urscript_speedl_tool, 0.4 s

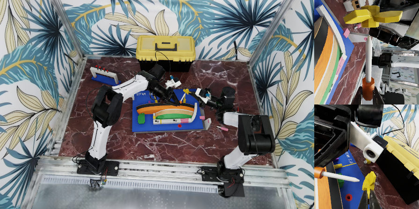R 181 815 534, -85 13 51, 43 -39 81, 3. L 108 822 475, 82 38 -43, 27 -92 -30, 13. Camera 979, 1 87 50, 100 -1 0

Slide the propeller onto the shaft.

speedl(in_tool([0.007, 0.002, 0.008, -0.01, 0.02, -0.09]), a=5) # right
rq_move(255) # right
speedl(in_tool([0.000, 0.000, 0.000, 0.00, 0.00, 0.00]), a=5) # left
rq_move(255) # left
